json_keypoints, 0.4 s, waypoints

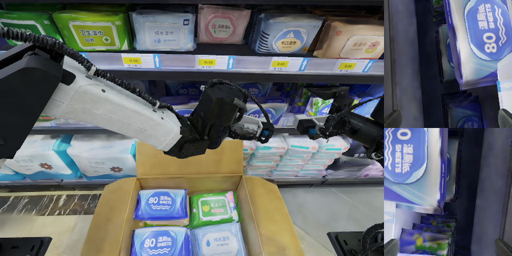R 337 -341 119, 90 38 -19, 18 7 98, 93. L 335 -134 124, 84 -51 -20, -17 12 -98, 93. Camera -73 2 431, 72 -2 -70, -2 -100 1
{"right": {"points": [228.4, -387.5, 142.4, 326.6, -345.3, 63.8, 346.9, -337.3, 174.8]}, "left": {"points": [234.2, -72.8, 148.5, 325.1, -127.0, 68.5, 344.0, -140.4, 179.4]}}

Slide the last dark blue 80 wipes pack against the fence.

{"done": true}
